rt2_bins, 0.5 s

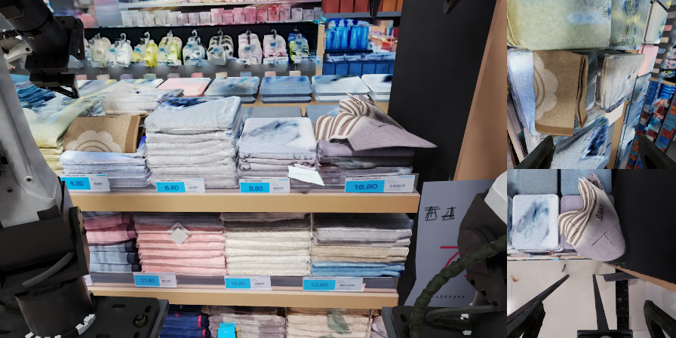R 272 -180 319, 48 -1 -88, 0 -100 1, 93. L 366 363 220, 70 7 -72, 71 6 70, 80. Camera -265 -10 337, 90 8 -44, 7 -100 -3

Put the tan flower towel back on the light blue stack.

0 128 128 128 128 128 128 0 121 122 124 125 149 127 36
